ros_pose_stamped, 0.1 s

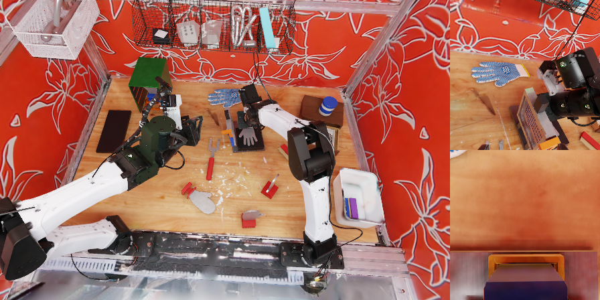R 497 -91 43, 47 7 -88, 15 -99 1, 43. L 322 93 273, 89 -35 -30, -24 -90 35, 45. Camera -118 -13 857, 50 1 -86, 6 -100 2
right_pose: {position: {x: 0.4975, y: -0.0912, z: 0.0431}, orientation: {x: -0.966, y: -0.076, z: -0.246, w: 0.016}}
right_gripper: {position: 0.0435}
left_pose: {position: {x: 0.3215, y: 0.0928, z: 0.2726}, orientation: {x: 0.806, y: 0.001, z: 0.550, w: 0.219}}
left_gripper: {position: 0.0450}

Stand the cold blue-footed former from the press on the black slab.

right_pose: {position: {x: 0.4901, y: -0.0930, z: 0.0766}, orientation: {x: -0.968, y: -0.066, z: -0.240, w: 0.020}}
right_gripper: {position: 0.0002}
left_pose: {position: {x: 0.3298, y: 0.0577, z: 0.2975}, orientation: {x: 0.743, y: 0.026, z: 0.613, w: 0.266}}
left_gripper: {position: 0.0459}
